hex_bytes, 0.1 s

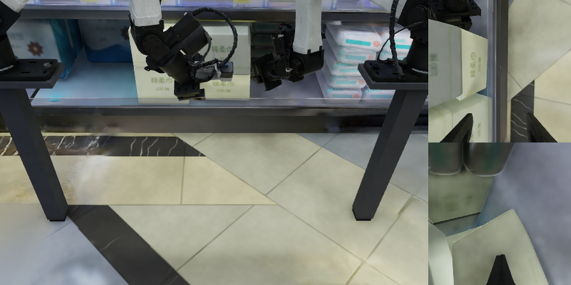R 126 591 1046, -55 54 64, 36 84 -40, 0. L -27 502 829, 39 74 55, 2 59 -81, 59. Camera 361, 1 64 77, 100 -1 0

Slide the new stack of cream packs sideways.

8047F27EA8118037FBFFF80D7FA7F980280E7F65D4
